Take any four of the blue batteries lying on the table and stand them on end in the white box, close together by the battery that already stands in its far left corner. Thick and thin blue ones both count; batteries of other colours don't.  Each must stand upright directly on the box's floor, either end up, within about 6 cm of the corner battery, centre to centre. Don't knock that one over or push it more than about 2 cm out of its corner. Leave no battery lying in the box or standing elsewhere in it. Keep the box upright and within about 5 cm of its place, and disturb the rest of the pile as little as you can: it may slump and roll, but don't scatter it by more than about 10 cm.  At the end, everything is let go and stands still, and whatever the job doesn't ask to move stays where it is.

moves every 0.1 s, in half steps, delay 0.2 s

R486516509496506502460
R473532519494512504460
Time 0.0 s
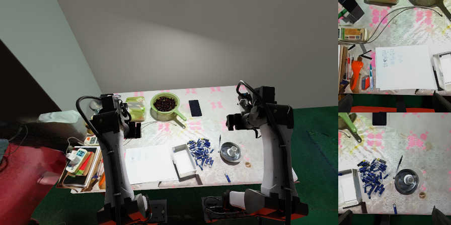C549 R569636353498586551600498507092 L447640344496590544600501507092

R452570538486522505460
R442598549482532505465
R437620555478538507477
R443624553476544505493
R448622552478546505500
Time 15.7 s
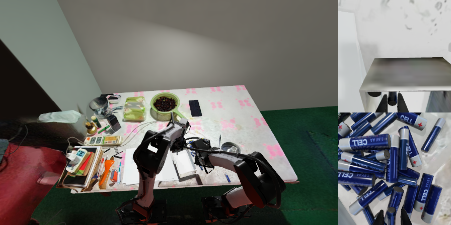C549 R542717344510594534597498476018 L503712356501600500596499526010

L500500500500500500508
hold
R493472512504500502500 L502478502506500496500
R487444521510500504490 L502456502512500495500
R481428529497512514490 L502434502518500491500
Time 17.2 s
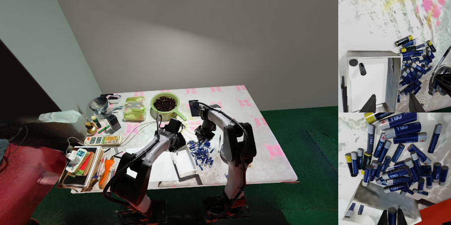C549 R537699366481596479570498429010 L511691358543582538576445534036

R490510502494506508491 L564504491505474440500
R498518494 L548520494498480456500
R498514490 L534528498491486470500
R498506496 L524518501493492484500
R496502498 L520504503494498492500
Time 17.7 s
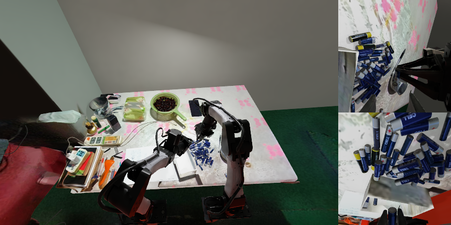C549 R535699367474593475566498425010 L522691360561557555545418535036

R496502498 L514498499
R496502498 L510496498
R496502498 L510490498
R496502498 L510492496
R496502498 L508492496
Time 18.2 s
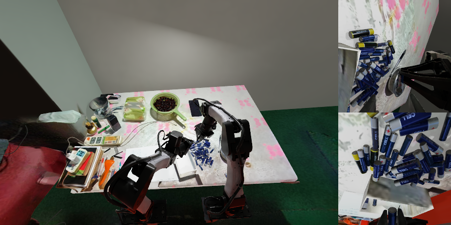C549 R535699367474593475566498425010 L524693360562557554542418538036

R496502498 L508494496
L508494496
L508494496
L508494496
L508494496
L508494496
L506494496
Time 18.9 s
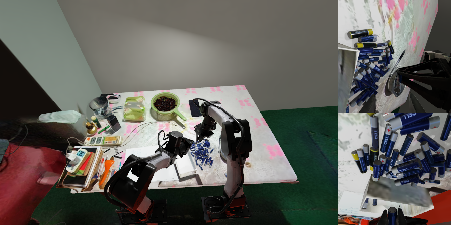C549 R535699367473593474565498424010 L524693360562557554542418538036

L506494496
L506494496
L506494496
R478494489496498508491 L504494500
R459488480491498516491 L502494504502500498500
R455484478489498520491 L502494504
R457482472487496519491 L502496502
R463484476489496516491 L500498502500500500486
R469484481493496514491 L500498502500500500487
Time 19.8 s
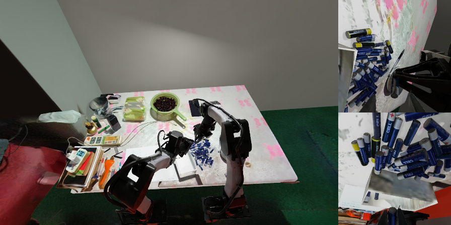C549 R530698364466589470565499424010 L524692360562556555541417538036

R486492495500498506491 L500498500500500500478
R504498506504498500491 L502498500500500500483
R506500506 L500498500500500500493
R504500504
R504500502504496498520
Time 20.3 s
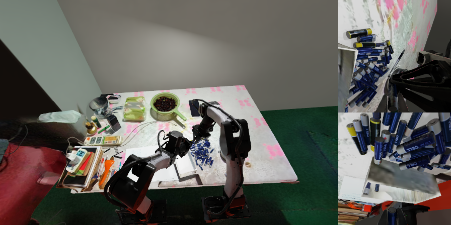C549 R528697363463587469565500424010 L524692360562556555542417538010

R504500502502496498520
R504498502502498496514 L502496502502500500504
R504500502
R504500504
R504498502
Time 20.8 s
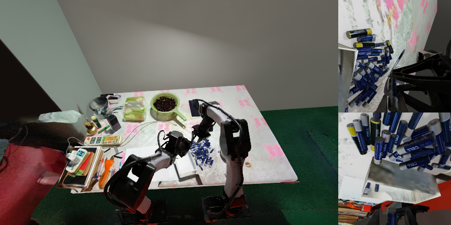C549 R528697363463587468565501424028 L524692360562556555542417538010

R519486521504498498500 L498476506500506510500
R536474542506498498500 L495456512499512520500
R581462534516484495500 L491444520494522536500
R620458512526468491500 L487434529494530546500
R632470462543442484500 L476444533492534552500
R630472426557422481500 L472462537489538558500
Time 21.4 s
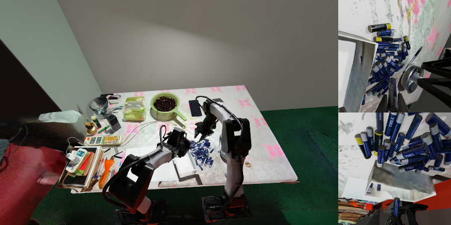C549 R537695366463587469567501426028 L521692356552577537560436547010

R615478393563408477500 L470478535487540559500
R608488381561402475500 L472482537489542562500
R602508373555402473500 L470488541489542560500
R598520370553402470500 L468494543489540558500
R584542380551404472500 L476506537494532542500
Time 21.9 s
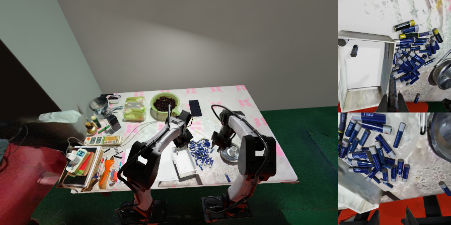C549 R559695345482598491593514467028 L515689357521597507589477540010

R569558391549404474500 L484516533501524530500
R543576428531422479500 L487524519503516518500
R522584461517436485500 L488528507501510512500
R505564488506458492500 L490522502500508508500
R496540492500476496500 L490520498498506508500
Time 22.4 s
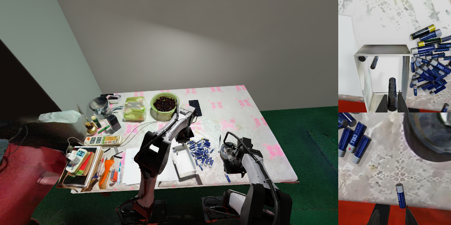C549 R571709326493599515599505516028 L512693361504600501596496528010

R504514500500488494500 L492516500498502506500
R512504501500494492500 L492514500
R512498501502496492500 L494512500
R510498500502496492500 L492512498
R508496500502498494500 L492512498
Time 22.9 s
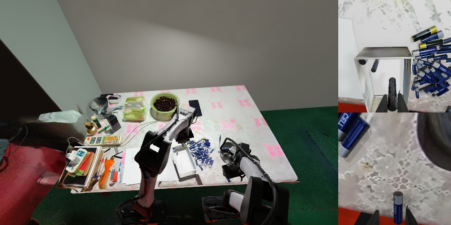C549 R572715324493599513597504525028 L512694361503600501596497527010

R508496502502498494500 L492512498
R508496502502498494500 L494510500
R508496502502498494500 L494510500
R508494502502498494500 L494510500
R508494502502500494500 L494510500
R508496502502500494500 L494510500
R508496502502500494500 L494510500
R508494502502500494500 L494508500
R508494502 L496506500
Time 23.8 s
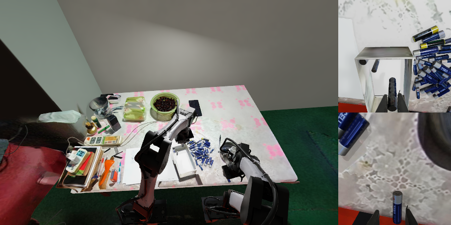C549 R572715324493599513596503526028 L511695361502600500596498527010

R508494502 L498502500
R508494504 L498502500
R508494504
R506494504
R506494504
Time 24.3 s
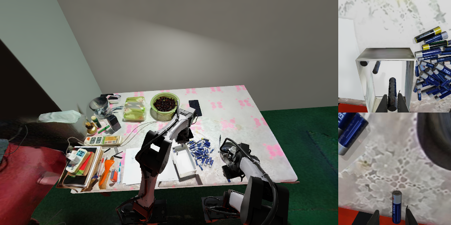C549 R572715324494599513597503526028 L511696361501600500596499527010

R506494504
R504512506504500498500 L500520500
R504528506506500498500 L502538502
R498534502 L500558498
R494532498 L498568496
R496520502 L498562494
